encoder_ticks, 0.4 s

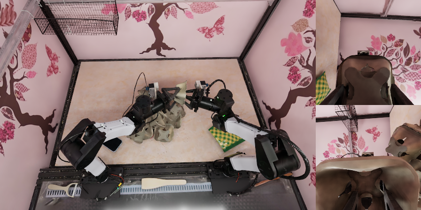R joints 16 77 30 46 -51 92, 301 -84 237, 39 92 -1, -5 1 -100, 35. L joints -44 92 43 50 15 -93, 304 -60 243, 51 -86 1, 3 3 100, 64. Camera -126 47 917, 49 -2 -87, -4 -100 0
2231,2919,2385,2575,1469,3097,35,1545,3094,2540,2613,2214,991,64

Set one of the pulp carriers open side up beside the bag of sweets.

2231,2926,2382,2615,1483,3109,44,1545,3093,2540,2612,2214,991,61
